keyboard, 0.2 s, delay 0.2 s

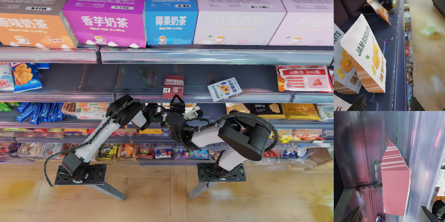R 57 749 475, -2 17 98, 1 98 -17, 67. L 73 1032 533, 93 33 14, 8 19 -98, 53. Camera 1111, 2 87 49, 100 -2 0

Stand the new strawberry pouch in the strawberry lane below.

R> d3 f2 w16 e1 z17 L> x1
